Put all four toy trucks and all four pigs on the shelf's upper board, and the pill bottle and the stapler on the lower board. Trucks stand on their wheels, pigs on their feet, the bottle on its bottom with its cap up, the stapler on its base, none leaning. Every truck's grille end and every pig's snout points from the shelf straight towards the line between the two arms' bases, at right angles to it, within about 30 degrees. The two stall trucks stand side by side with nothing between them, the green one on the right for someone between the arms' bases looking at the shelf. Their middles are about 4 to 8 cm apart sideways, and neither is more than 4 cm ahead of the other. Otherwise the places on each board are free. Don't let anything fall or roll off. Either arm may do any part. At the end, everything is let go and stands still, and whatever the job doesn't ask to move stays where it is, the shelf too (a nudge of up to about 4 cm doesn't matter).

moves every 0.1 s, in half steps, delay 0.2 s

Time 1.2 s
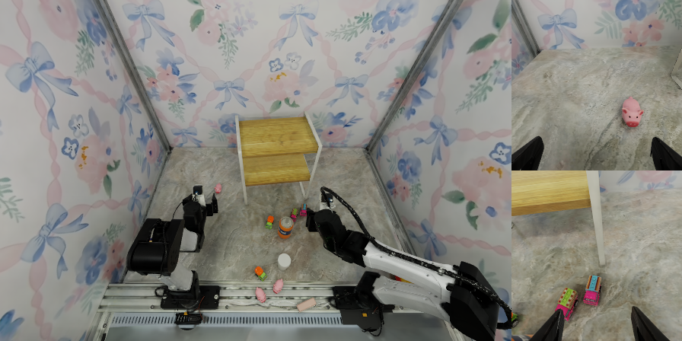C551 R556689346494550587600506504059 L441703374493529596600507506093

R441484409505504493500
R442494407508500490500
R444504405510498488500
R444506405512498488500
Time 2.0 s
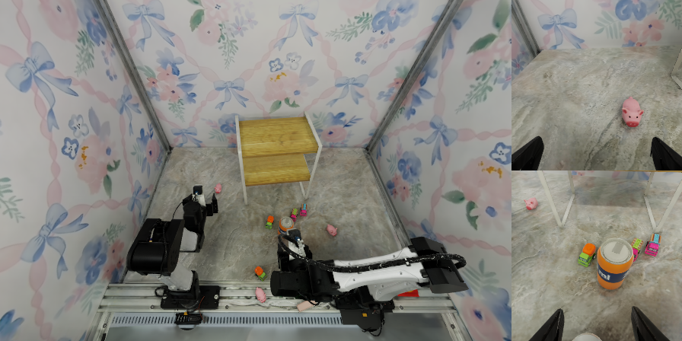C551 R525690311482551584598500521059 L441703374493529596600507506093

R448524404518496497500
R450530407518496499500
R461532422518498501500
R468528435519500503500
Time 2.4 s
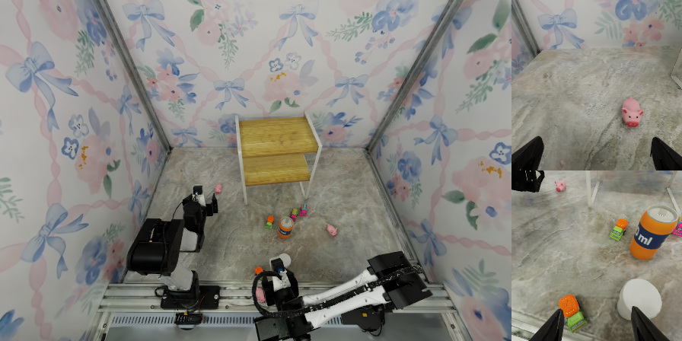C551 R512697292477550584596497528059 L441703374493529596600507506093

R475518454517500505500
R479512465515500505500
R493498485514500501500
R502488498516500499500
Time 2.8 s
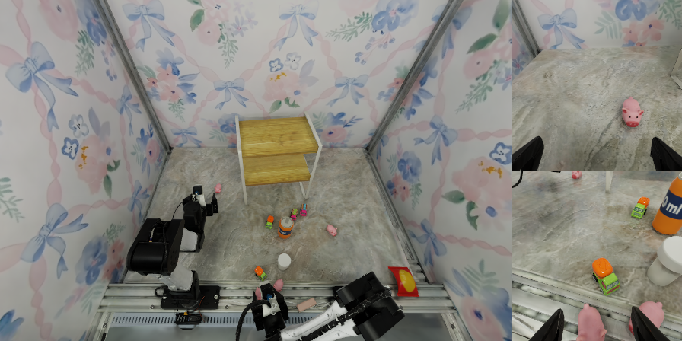C551 R505705279475548584596500529059 L441703374493529596600507506093

R507482507515500495500
R510480508517498493500
R508482509517496493500
R508484509517496491500
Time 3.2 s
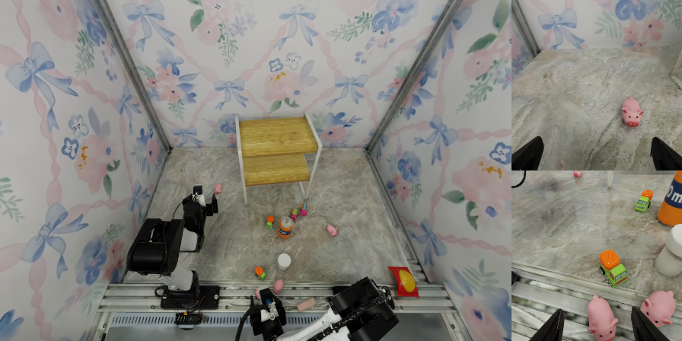C551 R503707277474548584596504527059 L441703374493529596600507506093

R508486509515496491500
R507490507511498492500
R507492505507498495500
R504496501
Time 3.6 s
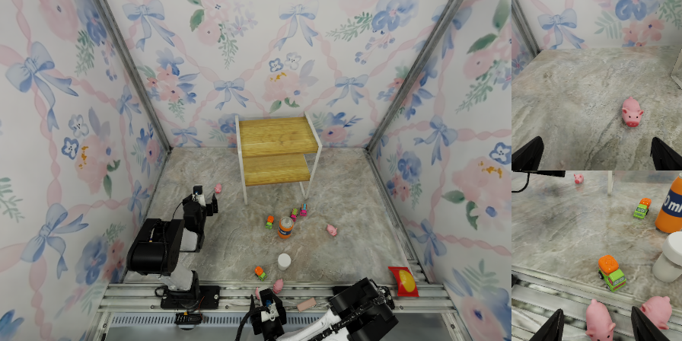C551 R504705278474544586596501528059 L441703374493529596600507506093

hold
hold
hold
hold
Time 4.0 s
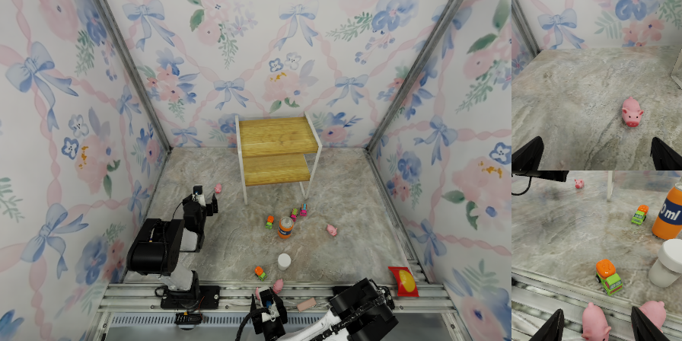C551 R504704278474542587596498529059 L441703374493529596600507506093

R492524499497502505500
R485544497496502509500
R484560501496502509500
R487562505496502509500
R492556510497502505500
R494548511
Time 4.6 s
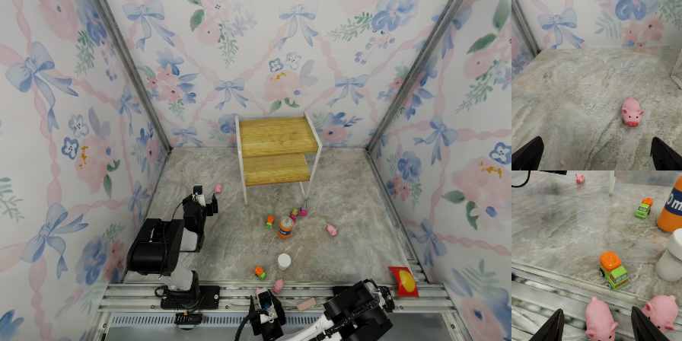C551 R503710278474542587596499529059 L441703374493529596600507506093

R499538514500500500500
R503532518501500496500
R503522514
R500514512
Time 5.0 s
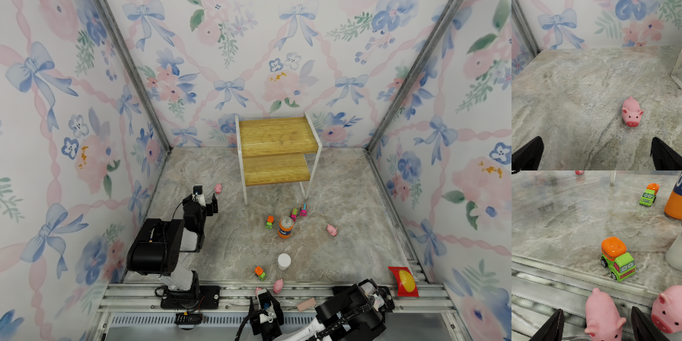C551 R503716278473542587596501529059 L441703374493529596600507506093

R502510510
R502508510
R502508510
R502508510
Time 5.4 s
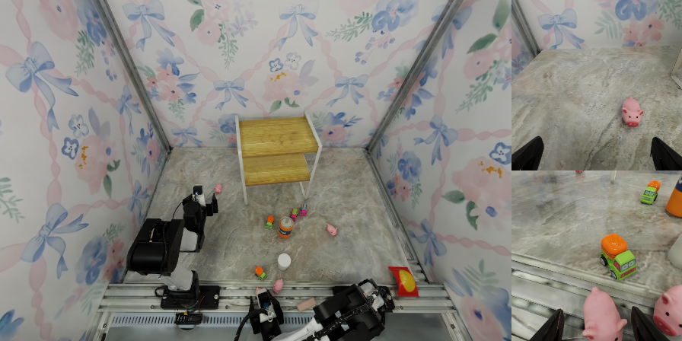C551 R502717279474542587596500529059 L441703374493529596600507506093

R501506508
R501504504
hold
hold
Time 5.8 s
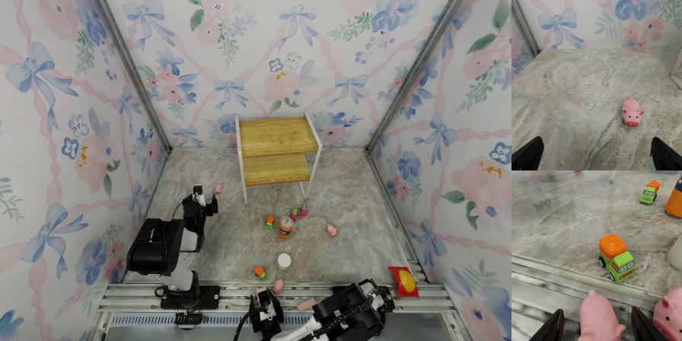C551 R503718280474542587596499529059 L441703374493529596600507506093

hold
hold
R502500500500500500460 L518510507495514497500
R502500500500500500460 L535520514491528496500
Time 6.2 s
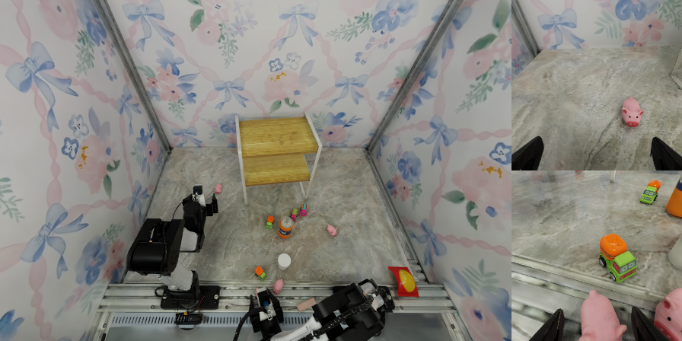C551 R503718280474542587596499529059 L441703374493529596600507506093

R502500500500500500460 L549528525489542494500
R500498500500500500475 L552528539488548492500
R504474501501500496475 L547522544491546494500
R511450502504500491475 L544518543493544495500
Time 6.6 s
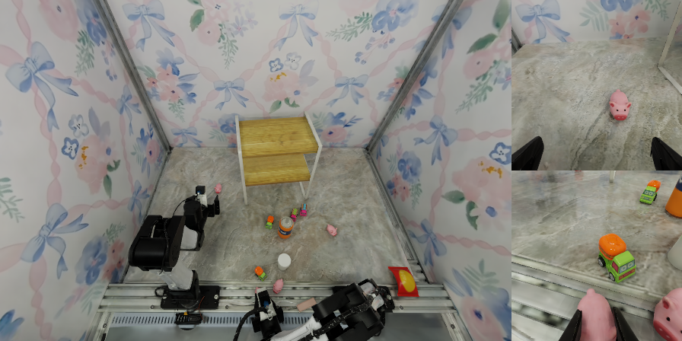C551 R503719280474542587596499529026 L445707375504534594600504494093

R505412515503502493490 L531510535496534499465
R491376526500504500490 L516506532498524500465
R482348548495506507490 L508500521500514500482
R482340566495508507490 L505498513502510500500
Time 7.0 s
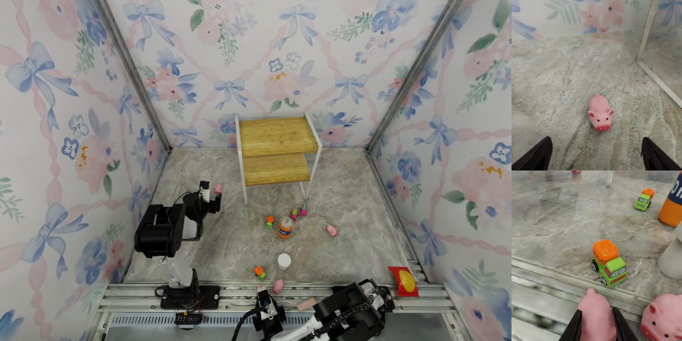C551 R504715281476542588596493529026 L450711381521537590597501477068

R495350582496508503490 L503498508502506502500
R500362587498508500490 L501496508
R507370594500508500490 L499494508
R508372596500510500490 L499494508
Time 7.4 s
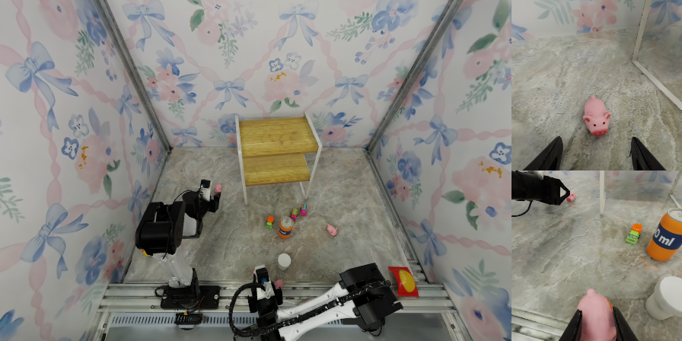C551 R502694292480543588597499522025 L451711383525538589596500473059

R510370600498508502490 L498494509
R512368599499508504490 L497496505
R516368599499506506490 L498496502
R514368597498506509490
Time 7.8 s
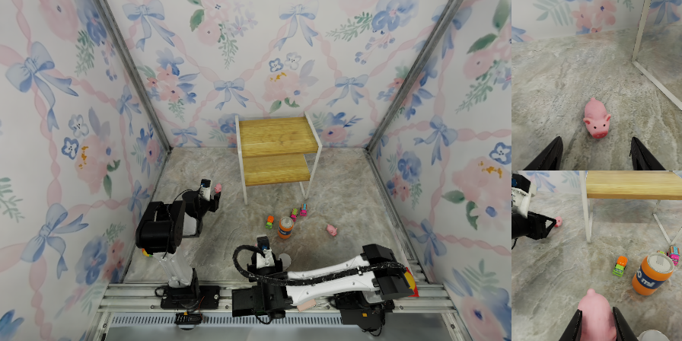C551 R504677309488543589599498514025 L451711383525537589596501472059

R513370595498504511490
R513372595498502513490
R517374594499500514490
R516372597499498516490
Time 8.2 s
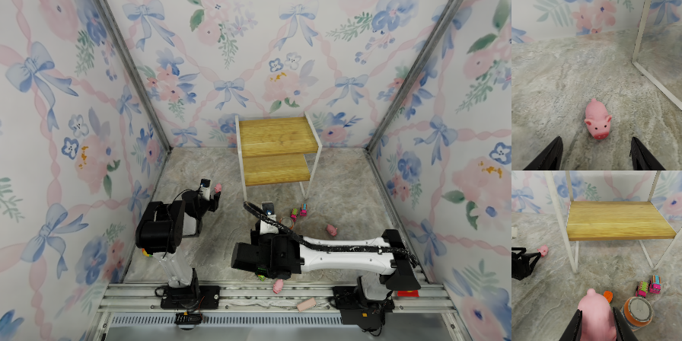C551 R508660327496542591600497505025 L451711383526537589596501472059

R516372599501496518490
R515370601502494520490
R515376603506492521490
R512378608508490521490
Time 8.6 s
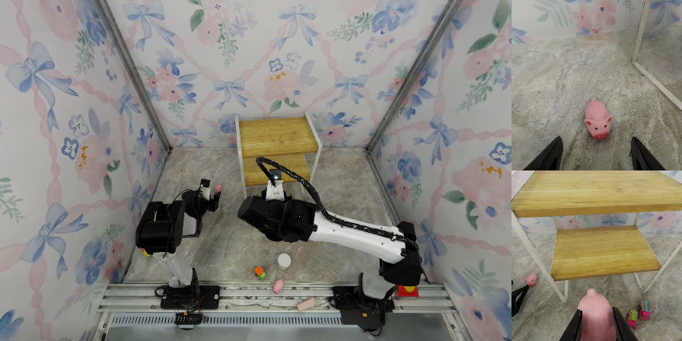C551 R514645345502541591600498499025 L451711383526537589596501472059

R509396614510488519490
R502406622511486516490
R502424630513484514490
R500430634515482514490
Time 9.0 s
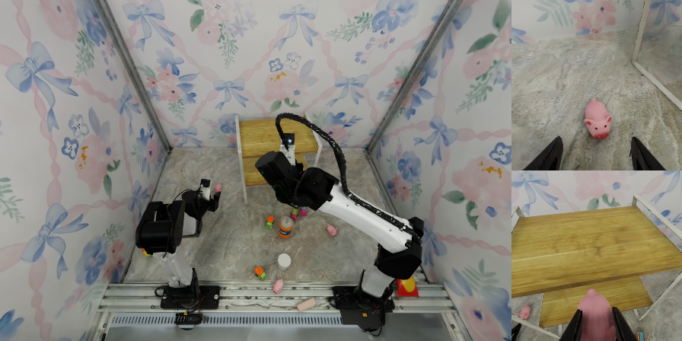C551 R521631362505539592600502494025 L451711383526537589596501472059

R503444636517482513490
R503450636519482513490
R500460622519482513490
R498460608521482512490
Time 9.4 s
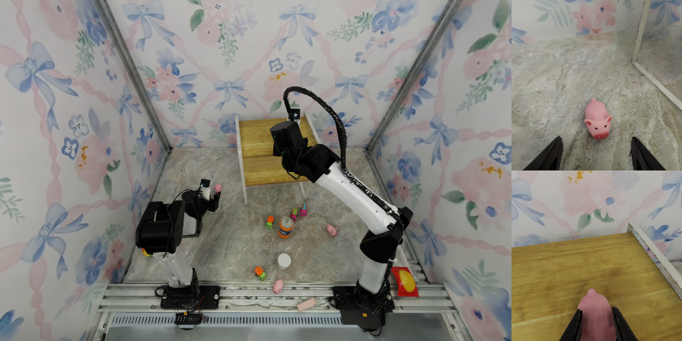C551 R529628388508538592600499491025 L451711383526537589596501472059

R492460587521482512490
R491454575523484514490
R487450559523484516490
R487450551523486516490
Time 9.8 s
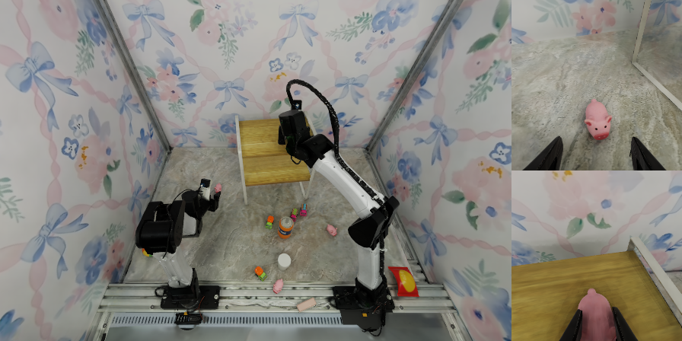C551 R534634405510538592600495491025 L451711384526537589596501472059

R488458543521486514490
R485466537519488515490
R481472528517488513490
R480480524514488512490
